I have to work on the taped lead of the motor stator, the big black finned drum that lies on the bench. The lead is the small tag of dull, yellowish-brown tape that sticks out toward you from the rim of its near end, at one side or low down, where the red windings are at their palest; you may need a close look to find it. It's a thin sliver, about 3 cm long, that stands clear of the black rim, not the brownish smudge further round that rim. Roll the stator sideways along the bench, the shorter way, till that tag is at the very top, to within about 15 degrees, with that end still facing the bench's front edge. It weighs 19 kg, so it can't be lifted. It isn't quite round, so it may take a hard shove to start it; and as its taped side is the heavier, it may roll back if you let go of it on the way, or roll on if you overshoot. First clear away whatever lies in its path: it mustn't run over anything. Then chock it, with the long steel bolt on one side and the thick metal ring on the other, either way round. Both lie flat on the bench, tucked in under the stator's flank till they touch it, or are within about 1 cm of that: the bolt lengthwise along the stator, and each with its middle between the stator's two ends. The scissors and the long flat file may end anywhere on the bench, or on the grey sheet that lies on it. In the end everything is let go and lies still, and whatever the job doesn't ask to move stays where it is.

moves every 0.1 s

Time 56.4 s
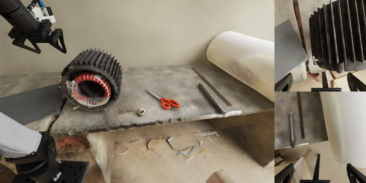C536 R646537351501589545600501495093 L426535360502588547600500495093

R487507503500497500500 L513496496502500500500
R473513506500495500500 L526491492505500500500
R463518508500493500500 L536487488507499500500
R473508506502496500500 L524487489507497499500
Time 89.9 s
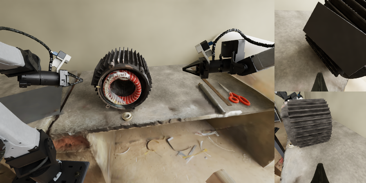C536 R554565382405519524524502597000 L437573372571542557571460441000

L496504522537508514500
L498493520532507512500
L502488518530507510500
L504485517527507509500
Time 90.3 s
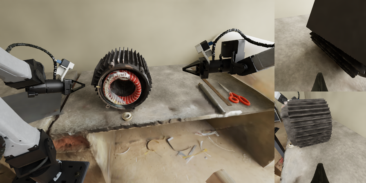C536 R554565382405519524524502597000 L436580375569539562572477435000

L507487514524507507500
L505486512521506506500
L505484511520505505500
L506482510519504504500
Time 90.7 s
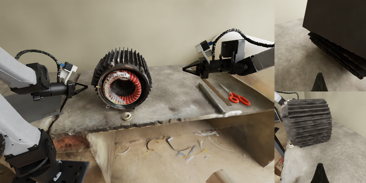C536 R554565382405519524524502597000 L438583376569535563571485431000

L507483509518504504500
L507483509517504503500
L506483510517504504500
L504483510515503504500
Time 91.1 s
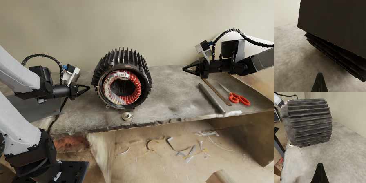C536 R554565382405519524524502597000 L441584376569532564570489430000

L502481509514503504500
L500480509513503503500
L500480508512503503500
L500481507511503503500
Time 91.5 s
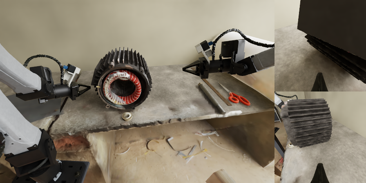C536 R554565382405519524524502597000 L441584377569531565571491430000

L500482506511503503500
L501483505510503503500
L501484504509503502500
L501487503507503501500
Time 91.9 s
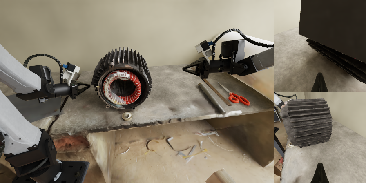C536 R554565382405519524524502597000 L441582377569529566570496429000

L501489502505502501500
L500492502503501501500
L500495501
hold
